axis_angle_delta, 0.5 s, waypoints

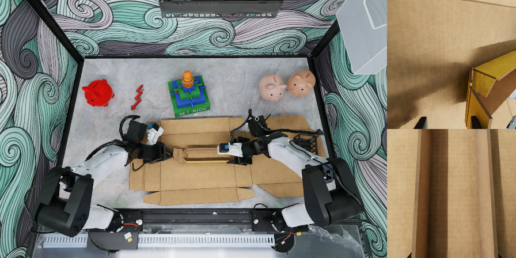R 250 -132 22, 0 58 -82, 100 1 0, 56. L 245 108 38, 4 -67 -74, 7 -74 67, 36. Camera 39 10 893, 35 0 -94, 0 -100 0

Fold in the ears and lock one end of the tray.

right gripper: 5.5
left position: 0.1 -2.3 1.0; rotation: -0.98 -0.14 -0.13 5.4; gripper: 3.6
